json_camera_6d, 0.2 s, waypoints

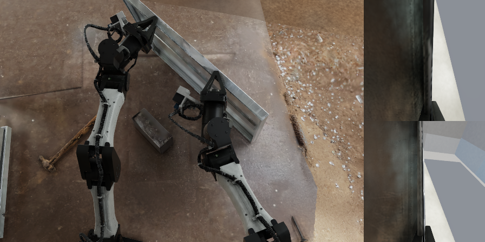R 95 -128 788, 10 -98 19, -18 -21 -96, 3. L -86 -309 864, 65 -76 8, -16 -24 -96, 3. Camera 1081, 0 -40 -91
{"right": {"position": [0.095, -0.128, 0.788], "rotation": [-0.980, -0.059, 0.192, -0.176, -0.209, -0.962], "gripper": 0.003}, "left": {"position": [-0.086, -0.309, 0.864], "rotation": [-0.746, -0.604, 0.280, -0.163, -0.243, -0.956], "gripper": 0.003}}

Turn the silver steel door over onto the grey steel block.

{"right": {"position": [0.091, -0.122, 0.787], "rotation": [-0.976, -0.080, 0.205, -0.182, -0.227, -0.957], "gripper": 0.000}, "left": {"position": [-0.085, -0.307, 0.865], "rotation": [-0.730, -0.617, 0.292, -0.165, -0.255, -0.953], "gripper": 0.000}}
